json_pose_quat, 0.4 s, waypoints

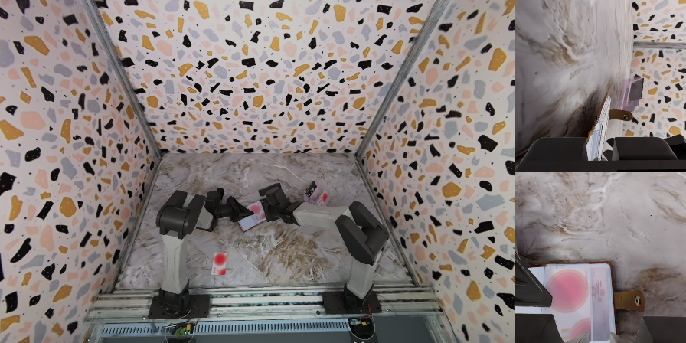R 346 -26 29, 60 32 -74, 43 -90 -3, 23. L 354 54 30, 40 -86 -32, 15 -28 95, 3. Camera -133 61 883, 66 -4 -75, -3 -100 3
{"right": {"position": [0.346, -0.026, 0.029], "rotation": [0.096, -0.909, -0.202, -0.350], "gripper": 0.023}, "left": {"position": [0.354, 0.054, 0.030], "rotation": [0.571, 0.791, 0.182, 0.119], "gripper": 0.003}}

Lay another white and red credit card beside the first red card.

{"right": {"position": [0.342, -0.032, 0.021], "rotation": [0.073, -0.916, -0.196, -0.343], "gripper": 0.024}, "left": {"position": [0.355, 0.056, 0.028], "rotation": [0.571, 0.787, 0.194, 0.132], "gripper": 0.016}}
